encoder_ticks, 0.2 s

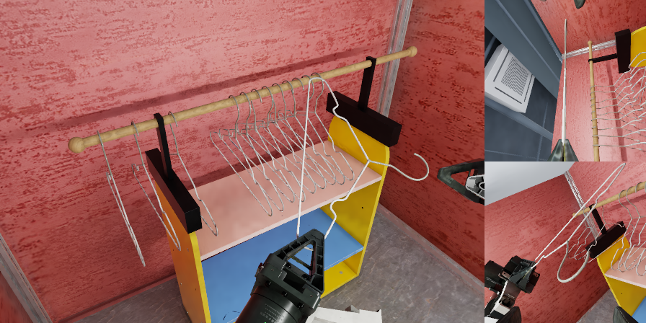R joints 27 69 113 -32 -28 34, 212 -103 629, 56 81 18, 77 -43 -46, 70. L joints -7 66 98 -6 54 86, 229 139 620, 43 -87 25, 38 -8 -92, 2. Camera -2 351 952, 73 -37 -57, -47 -88 -3
2355,2836,3336,1686,1730,2440,70,1972,2800,3165,1974,2663,3031,2

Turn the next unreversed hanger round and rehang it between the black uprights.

2371,2843,3341,1691,1756,2568,70,1972,2799,3164,1978,2665,3030,0
